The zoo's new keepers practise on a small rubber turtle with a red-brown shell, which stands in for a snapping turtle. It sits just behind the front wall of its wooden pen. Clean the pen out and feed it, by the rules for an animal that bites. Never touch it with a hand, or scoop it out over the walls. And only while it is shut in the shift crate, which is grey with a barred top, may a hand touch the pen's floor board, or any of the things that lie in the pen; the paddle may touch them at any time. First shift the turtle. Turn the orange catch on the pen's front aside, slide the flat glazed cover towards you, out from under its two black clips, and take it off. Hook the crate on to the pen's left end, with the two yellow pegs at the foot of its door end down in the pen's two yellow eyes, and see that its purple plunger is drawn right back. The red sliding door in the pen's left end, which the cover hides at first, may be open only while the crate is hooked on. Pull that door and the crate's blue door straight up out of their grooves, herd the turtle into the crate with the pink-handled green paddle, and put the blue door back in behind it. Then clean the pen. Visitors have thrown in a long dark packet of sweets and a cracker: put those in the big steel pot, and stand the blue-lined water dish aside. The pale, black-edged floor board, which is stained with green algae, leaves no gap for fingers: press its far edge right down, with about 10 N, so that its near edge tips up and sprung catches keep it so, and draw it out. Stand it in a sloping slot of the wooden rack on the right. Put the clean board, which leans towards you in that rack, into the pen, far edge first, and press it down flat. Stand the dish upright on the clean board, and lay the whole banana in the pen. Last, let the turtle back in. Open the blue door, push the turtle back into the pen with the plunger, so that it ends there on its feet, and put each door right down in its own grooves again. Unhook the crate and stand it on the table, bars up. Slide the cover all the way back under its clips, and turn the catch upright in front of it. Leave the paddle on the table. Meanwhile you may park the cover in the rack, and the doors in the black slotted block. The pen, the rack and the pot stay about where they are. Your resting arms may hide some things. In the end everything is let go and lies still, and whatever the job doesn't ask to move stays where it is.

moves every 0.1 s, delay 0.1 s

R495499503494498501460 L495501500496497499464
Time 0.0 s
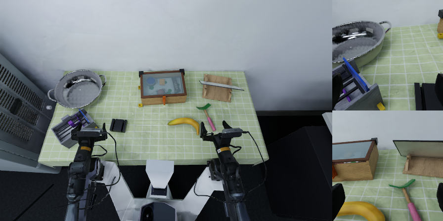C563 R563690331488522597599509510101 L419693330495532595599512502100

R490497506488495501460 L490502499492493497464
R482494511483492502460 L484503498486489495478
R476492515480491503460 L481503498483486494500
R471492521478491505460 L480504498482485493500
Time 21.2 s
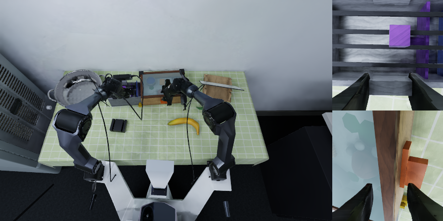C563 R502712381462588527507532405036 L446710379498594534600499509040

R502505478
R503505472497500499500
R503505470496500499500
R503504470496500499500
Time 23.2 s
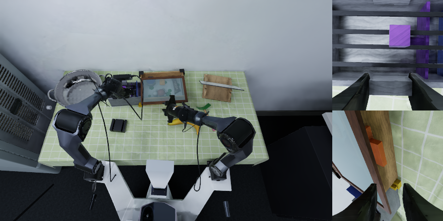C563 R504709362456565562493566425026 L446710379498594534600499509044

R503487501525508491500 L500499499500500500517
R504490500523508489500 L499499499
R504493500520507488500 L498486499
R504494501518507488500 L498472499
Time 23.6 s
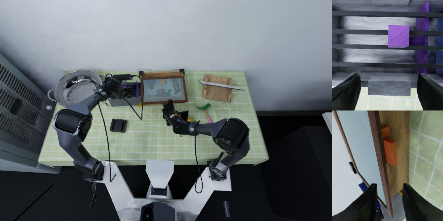C563 R504708361468552579497583444026 L446709379498594534600499509061

R503497503513505491500 L499463505502501501479
R503498505509503495500 L499461509503501501479
R501497504505502498500 L499473508503500500488
R500498504503501500500 L499482510503500501500
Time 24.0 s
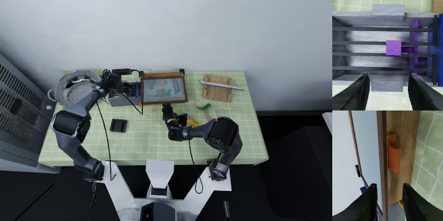C563 R505710362476547585504588453026 L447699383498593537600499509040

R499498505 L499487513504500501500
R499498505 L499489515504501501500
R497495504 L498494511503501501500
R498496505503500501500 L498501510
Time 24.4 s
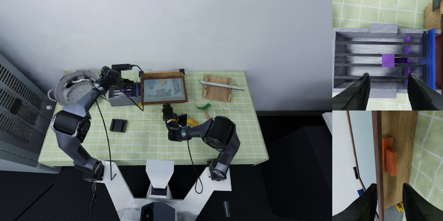C563 R505711362477547585504588453026 L448695386499591541600498509040

R498497507503500501500 L497504510502500502500
R498498508503500502500 L497505512503500502500
R498498508503500502500 L497504512503500502500
R498497508503501503500 L498504511503500501500
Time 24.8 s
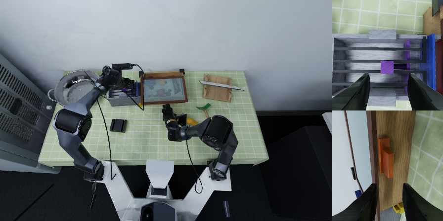C563 R505713363477547585505588453026 L448696389498590543600498508040

R498497508502501502500 L498505511503500501500
R498496507502500502500 L498504509
R498493507503500503500 L497503506
R497492506503500503500 L497502503
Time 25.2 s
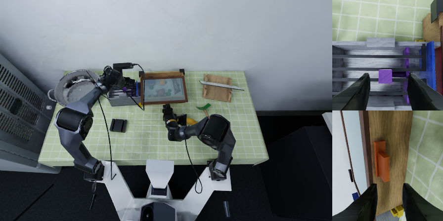C563 R505715363477547585505588453026 L449697391498589546600498508040

R497491505503500503500 L497502502
R498491505502500502500 L497502502
R498491505502500502500 L497502502
R498492504 L498501501
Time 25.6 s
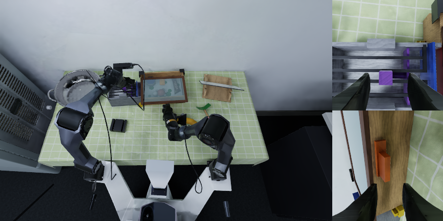C563 R505715364477546586505588453026 L448698391497589546600499508040

R498493503 L498500501
R498494502
R499496501
R500498500
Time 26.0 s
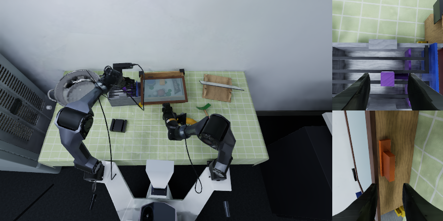C563 R505713365476545586504589455026 L448698391497589546600499508040

R500499500
hold
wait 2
R499500507
R498499514
